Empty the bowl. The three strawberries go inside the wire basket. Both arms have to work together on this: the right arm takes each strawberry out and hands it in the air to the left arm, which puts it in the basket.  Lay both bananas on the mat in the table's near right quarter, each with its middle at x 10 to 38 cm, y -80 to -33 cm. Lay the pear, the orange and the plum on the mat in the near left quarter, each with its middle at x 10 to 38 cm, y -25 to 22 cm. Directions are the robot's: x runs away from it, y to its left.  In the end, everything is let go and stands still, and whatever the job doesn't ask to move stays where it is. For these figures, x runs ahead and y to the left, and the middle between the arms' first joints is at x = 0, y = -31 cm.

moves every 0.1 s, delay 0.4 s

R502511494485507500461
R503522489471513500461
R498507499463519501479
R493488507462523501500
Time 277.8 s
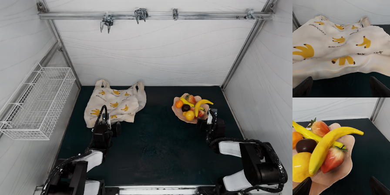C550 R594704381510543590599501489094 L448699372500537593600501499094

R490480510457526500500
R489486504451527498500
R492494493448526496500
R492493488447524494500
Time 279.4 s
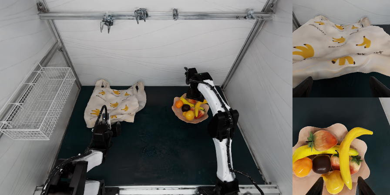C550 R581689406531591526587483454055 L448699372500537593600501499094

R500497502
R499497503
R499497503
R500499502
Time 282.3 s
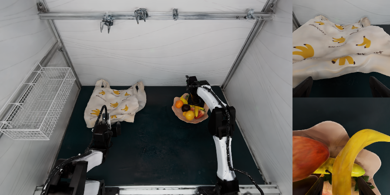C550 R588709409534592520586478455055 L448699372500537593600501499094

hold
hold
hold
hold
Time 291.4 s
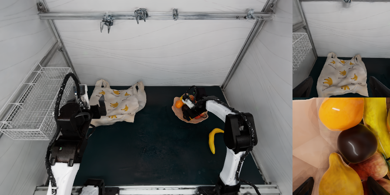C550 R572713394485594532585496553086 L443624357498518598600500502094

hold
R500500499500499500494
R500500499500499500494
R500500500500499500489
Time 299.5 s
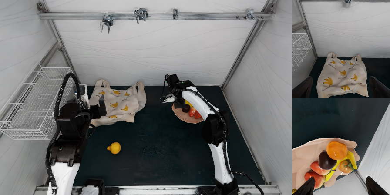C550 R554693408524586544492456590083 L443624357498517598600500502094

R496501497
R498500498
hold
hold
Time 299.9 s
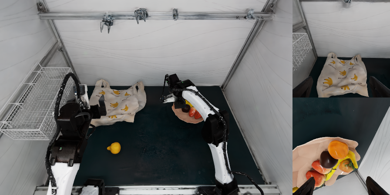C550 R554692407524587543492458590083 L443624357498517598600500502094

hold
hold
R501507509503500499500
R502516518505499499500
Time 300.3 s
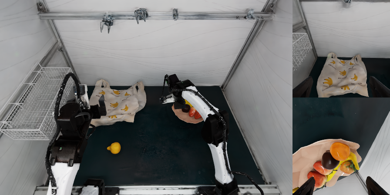C550 R553693406523588542491459591083 L443624357498517598600500502094

R505528522505499498500
R509538523503500497500
R511540521501501497500
R514538520501502497500
R515530517501502497500
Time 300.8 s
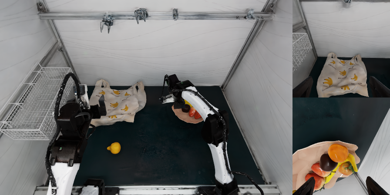C550 R552694408522587544490457590083 L443624357498517598600500502094

R514525515
R513522512
R513522510500502498500
R511518507
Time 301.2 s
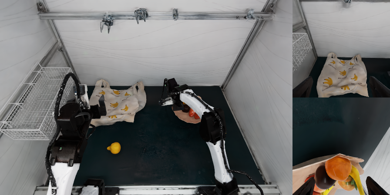C550 R553705412523587544488458590083 L443624357498517598600500502094

R509513506
R507507505
R506503505
R506503505
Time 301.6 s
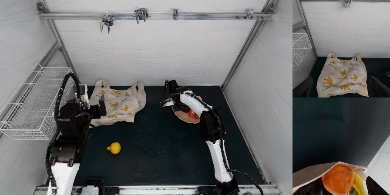C550 R555711415523587544488458590083 L443624357498517598600500502094

R507503505
R506503504
R505503502
R503502501
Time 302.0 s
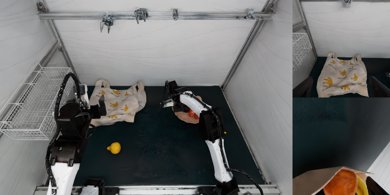C550 R556712415524587543488459590083 L443624357498517598600500502094

hold
hold
hold
hold
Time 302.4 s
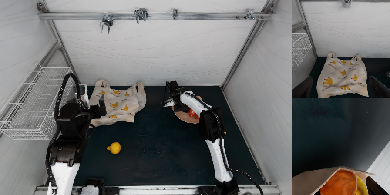C550 R557713416524587543489458590083 L443624357498517598600500502094

hold
R500501499500500500494
R500501499500500500494
R500501499500500500489
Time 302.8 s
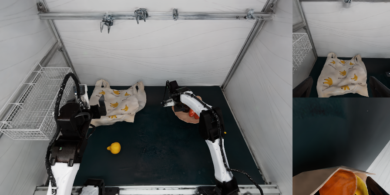C550 R558713416525586544489458590083 L443624357498517598600500502094

R500501499499500500489
R500501499499500500489
R500501499499500500489
R501501498499500500489
R501501496498500499489
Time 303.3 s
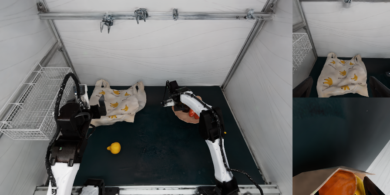C550 R557713416525586544489457590074 L443624357498517598600500502094

R501492491497500499489
R501482485495501499489
R492463478496501502489
R483444473498501505494
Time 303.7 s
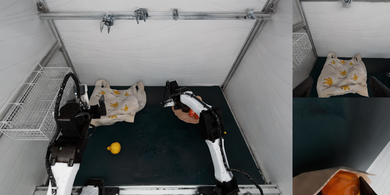C550 R558713416525586544489458590058 L443624357498517598600500502094

R462444457499499510494
R444447443500497515494
R434458430499496518504
R432473424497496519500
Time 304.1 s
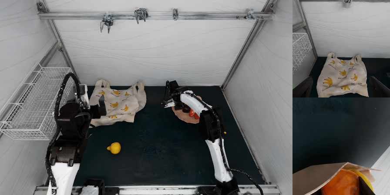C550 R558712413527588539489463592054 L443624357498517598600500502094

R435486425494496518500
R438493427494497518500
R437494429494498519500
R437493429495498520500
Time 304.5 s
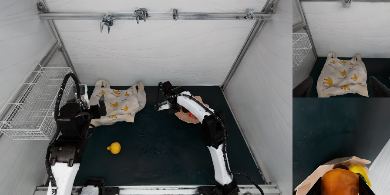C550 R545701400519590539487463592054 L443624357498517598600500502094

R435491429495498521500
R435491429495498521500
R434491429494497521500
R434492429493497521500
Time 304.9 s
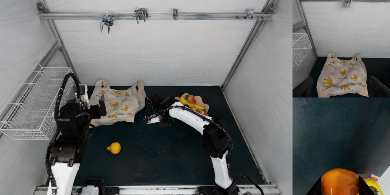C550 R526703375507594532483469594054 L443624357498517598600500502094

R434493430493497521500
R433493431494496522500
R444506444495497519500
R454520456495497516500
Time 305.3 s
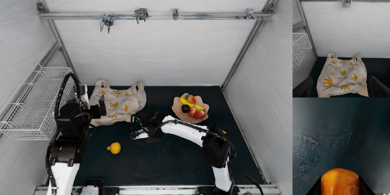C550 R504706350491596526480472594054 L443624357498517598600500502094

R473527475496499510500
R485529488496501506500
R494525494496501504500
R497519495496501503500
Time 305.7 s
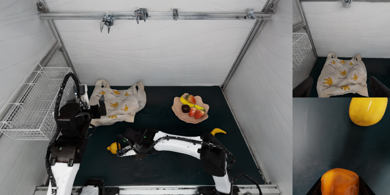C550 R486709328475595521475473593054 L443624357498517598600500502094

R495509495497501503500
R493503496497501504500
R493499496497501504500
R494498497497501504500
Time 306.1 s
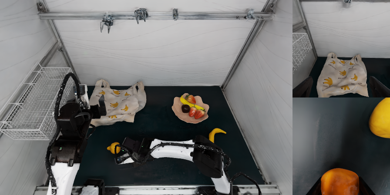C550 R484719324474595519475474593054 L443624357498517598600500502094

R495499496497501503500
R496499496497501503500
R497499496497500502500
R498499497
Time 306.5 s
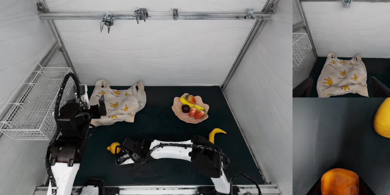C550 R484721324474594520475474593054 L443624357498517598600500502094

R499499497
R499499498
hold
hold
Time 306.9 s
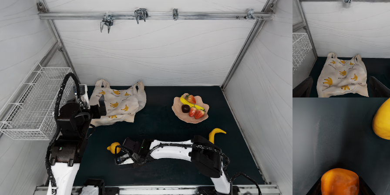C550 R483721324472594518476475594054 L443624357498517598600500502094

hold
hold
R502500500500500499530
R504499499500500499530
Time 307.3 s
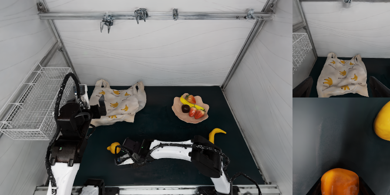C550 R483721323472594517476476594054 L443624357498517598600500502094

R508490497499500498519
R511480495499500496500
R519462503499501499500
R522443513500503503500
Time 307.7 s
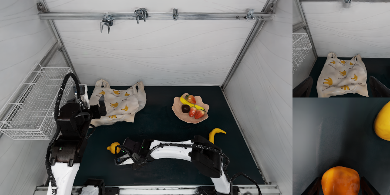C550 R482721323472594517476476594074 L443624357498517598600500502094

R533440534502507508500
R545450552503510510500
R560470559502511507500
R565483558501511504500
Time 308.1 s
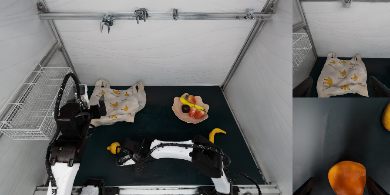C550 R486721322476596515475479595083 L443624357498517598600500502094

R561485554501509505500
R558481553502508507500
R557478554502508508500
R556477555503509508500
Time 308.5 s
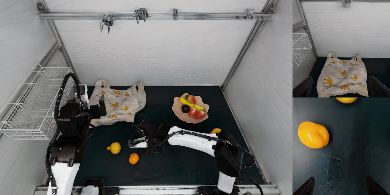C550 R502706339471594520493477597083 L443624357498517598600500502094

R556479553502509508500
R555478553502508508500
R554476555502508509500
R554477557502509508500
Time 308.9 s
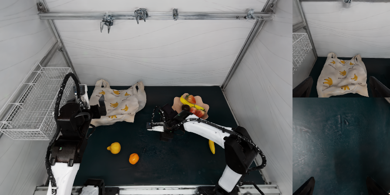C550 R524703358471593523511479597083 L443624357498517598600500502094

R554485554499509508500
R555490551497509507500
R555490550497509508500
R555488550497510508500
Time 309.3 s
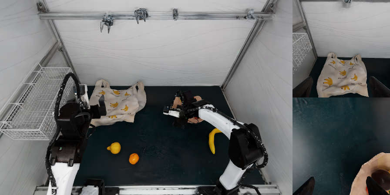C550 R546698378469590531529478593083 L443624357498517598600500502094

R552488548497509508500
R548489545497508507500
R537491537499506506500
R528492529501504504500
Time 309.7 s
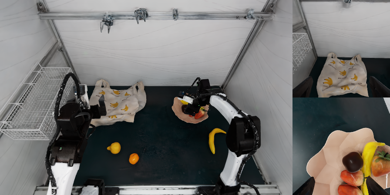C550 R564695395468588535544481588083 L443624357498517598600500502094

R513495513500501503500
R502496504
R495497498499497502500
R495498498499497502500
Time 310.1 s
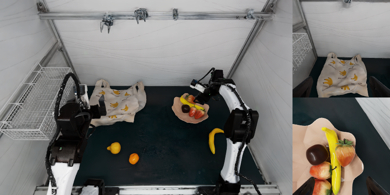C550 R585692415468586541559484579083 L443624357498517598600500502094

R495497499500497501500
R496497500
R497499500
R497499500
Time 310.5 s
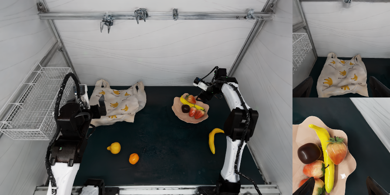C550 R588691418468585542560484578083 L443624357498517598600500502094

R498500500
hold
hold
hold
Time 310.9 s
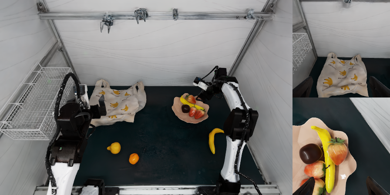C550 R588690418467585541560485579083 L443624357498517598600500502094

R494508507502498501500
R490517513503496501500
R486528518503495501500
R485536519502495501500
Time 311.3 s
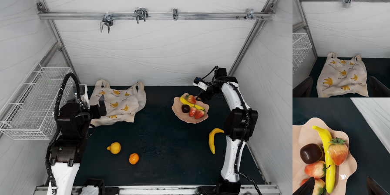C550 R588690417466585541559485580083 L443624357498517598600500502094

R486534518502497501500
R489530516
R491522514
R492519511501500500500
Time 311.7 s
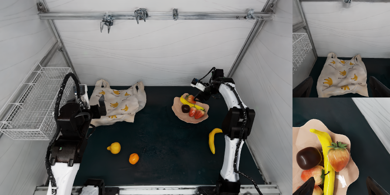C550 R584696420464584540556485582083 L443624357498517598600500502094

R493520508
R494520507
R497511506
R500503505
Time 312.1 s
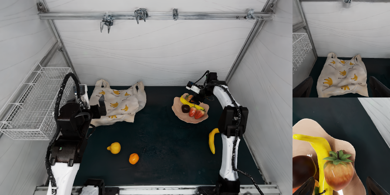C550 R580705424463584540553484583083 L443624357498517598600500502094

R502500504
R502501503
R502501502
R502501502
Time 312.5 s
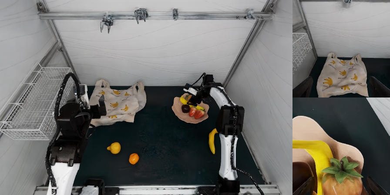C550 R578710425462584538552486584083 L443624357498517598600500502094

R502502501
R502502500
R502502499
R502501499
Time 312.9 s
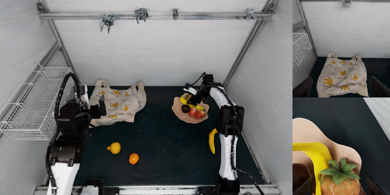C550 R578710426462584539552485584083 L443624357498517598600500502094

hold
R502499500
R502498500
R501498500
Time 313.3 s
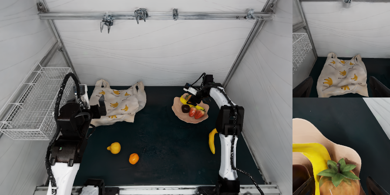C550 R578711426462584539553485583083 L443624357498517598600500502094

R501498500
R501498500
R501498500
R500498500
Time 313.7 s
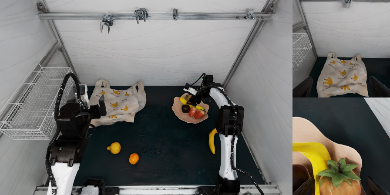C550 R578711426462584539554485583083 L443624357498517598600500502094

R500498500500500500494 L515502500504509494494
R500498500500500500494 L530505501508518487494
R500498501500500500489 L545521500509529480489
R500498501500500500489 L554531497510535476489
R500498501500500500489 L558537494511539474492
R500498501500500500489 L560539492511541473500
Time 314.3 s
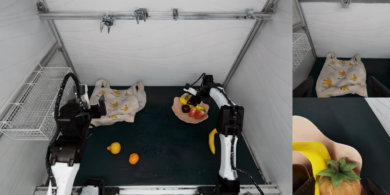C550 R578711426463584539554485583080 L445624357501516599600498499090

R500499499499500500489 L555540492508539475500
R500500498499499501489 L550538492507536478500
R502491494497500501489 L539531494504528483500
R503481490496501502489 L529530496500521488500
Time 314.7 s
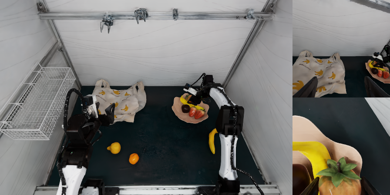C550 R578711426463584539554485583064 L458640358532509594593476471078

R498459488497508507489 L517516495500512493500
R492441487498515511489 L510505494501507497500
R467433480497526521494 L507500495501504499500
R444432475496535529494 L506503495500503499500
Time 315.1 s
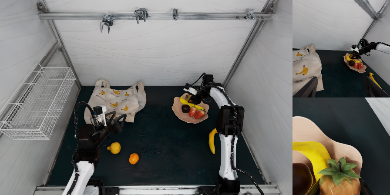C550 R578710425463585538554487583053 L470660358559501581573456448077

R423445466492537534494 L505504496
R413454467491537537504 L505505496
R416462468489537538500 L504506496
R423464469488538538500 L504507496498502500500
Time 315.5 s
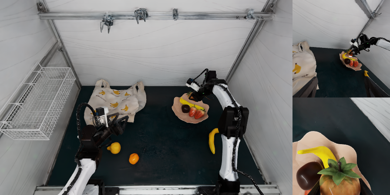C550 R576697421462583541568495573052 L472662358563499578568453444077

R427462472488538538500 L504507497
R427459472487538538500 L503505498
R426459472486537539500 L501503498
R427459472486536539500
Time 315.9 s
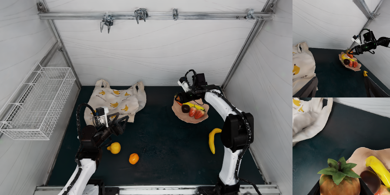C550 R551687407453577544583522550052 L472661358563498577568454443077

R428461471485534539500
R428461470484533540500
R432462472485529538500
R436463473486526535500
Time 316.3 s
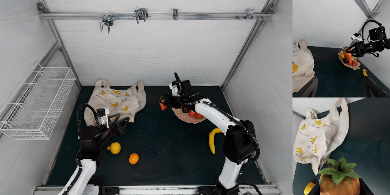C550 R523679392444567548580558512052 L473663357565499576567453443077

R450468479491518527500
R460471486496511520500
R476476499500508514500
R487482508503506510500
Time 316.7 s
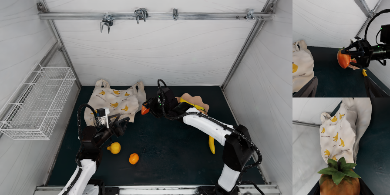C550 R497672378437559551558579480052 L473663357565499576567453442077

R494488512503505507500
R495491512504504505500
R495492511504503504500
R495492510505502503500
